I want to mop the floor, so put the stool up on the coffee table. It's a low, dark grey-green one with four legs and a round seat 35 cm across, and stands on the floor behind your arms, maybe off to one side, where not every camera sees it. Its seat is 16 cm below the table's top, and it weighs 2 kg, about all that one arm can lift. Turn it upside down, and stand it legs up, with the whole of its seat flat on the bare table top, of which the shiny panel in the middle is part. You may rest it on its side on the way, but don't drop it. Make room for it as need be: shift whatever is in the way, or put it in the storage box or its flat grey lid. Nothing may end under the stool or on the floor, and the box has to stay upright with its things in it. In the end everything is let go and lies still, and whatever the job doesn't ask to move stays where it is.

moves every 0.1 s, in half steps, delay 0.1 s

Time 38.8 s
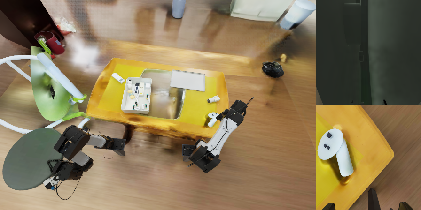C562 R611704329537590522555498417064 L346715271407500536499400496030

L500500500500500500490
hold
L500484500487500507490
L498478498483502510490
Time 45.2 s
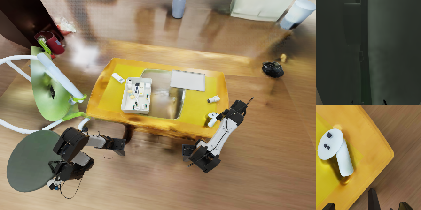C562 R611704329537590522556498417064 L346719270405502530494401487031

L503468512479512512490
L503470512479512512490
L503464512475512515490
L503468512477512512490
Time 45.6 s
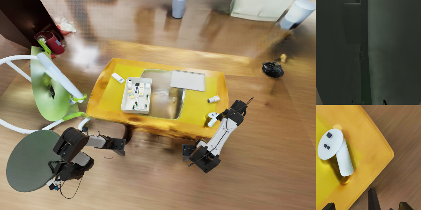C562 R611704329537590522556498417064 L346718270405501531495401487031

L503472512479512510490
L503470512479512512490
L501464510473512515490
L501462510471512515490
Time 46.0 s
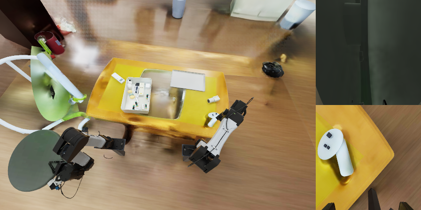C562 R611704329537590522556498417064 L346719270405502531494401486031

L501470510477512512490
L501464510475512515490
L501460510471512515490
L501466510477512512490
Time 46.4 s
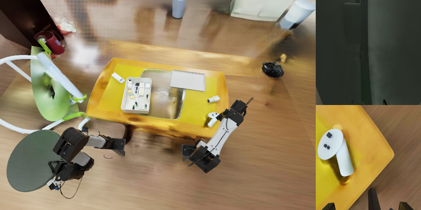C562 R611704329537590522556498417064 L346719270405502531494401487031

L501466510477512512490
L501456510470512517490
L501458510472512517490
L501458510472512517490
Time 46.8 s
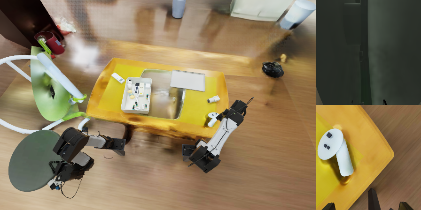C562 R611704329537590522556498417064 L346720270405502531493401485031

L501460510473512515490
L501466512477512512490
L503466512477512512490
L501460510472512517490
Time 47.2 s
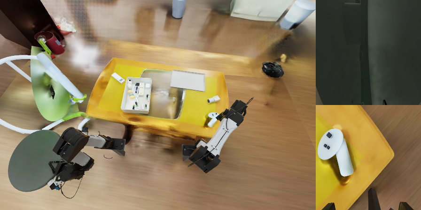C562 R611704329537590522556498417064 L346720270405502531493401485031

L501460510472512517490
L501462510473512515490
L503470512479512510490
L503470512479512512490
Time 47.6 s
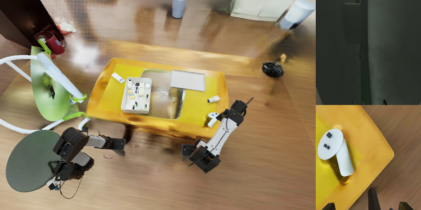C562 R611704329537590522556498417064 L346719270405502531494401486031

L501460510471512515490
L501460510472512517490
L501464510475512515490
L501460510473512515490
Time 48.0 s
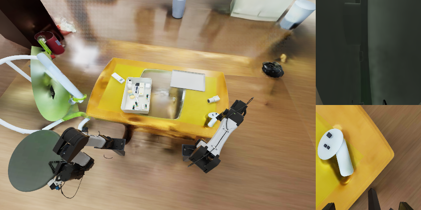C562 R611704329537590522556498417064 L346719270405502531494401486031

L501468512479512512490
L501468512477512512490
L501462510473512515490
L501466512475512513490
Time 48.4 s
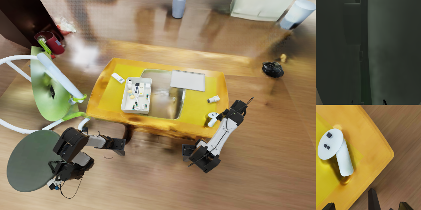C562 R611704329537590522555498417064 L346719270405502530494401486031

L501464510475512515490
L501462510471512515490
L501462510473512515490
L501466510475512513490
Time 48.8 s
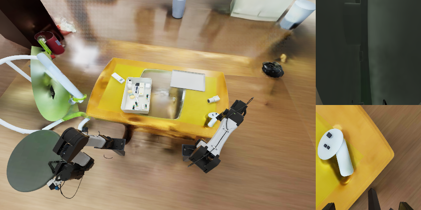C562 R611704329537590522555498417064 L346719270405502531493401486031

L501460510473512515490
L501460510472512517490
L501458510472512517490
L501460510473512515490
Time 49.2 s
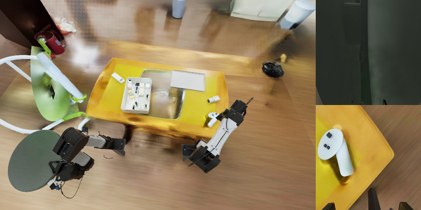C562 R611704329537590522556498417064 L346719270405502530494401486031

L501468512479512512490
L501466512477512512490
L501462510473512515490
L501466510475512513490
